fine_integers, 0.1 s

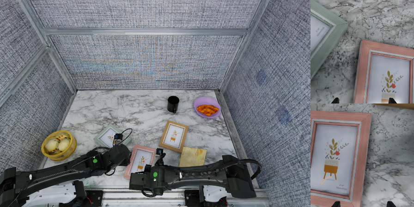R 104 -54 117, 53 5 -84, -13 -98 -14, 49. L 185 95 113, 56 -25 -79, -12 -97 22, 48. Camera -121 -59 890, 64 0 -77, 0 -100 0
10438,-5444,11654,-29113,2556,-8370,4861,18465,9476,11278,27533,-681,8762,4835

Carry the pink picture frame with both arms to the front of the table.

10284,-5410,11478,-29138,2576,-8255,4944,18582,9581,11226,27607,-577,8794,4880
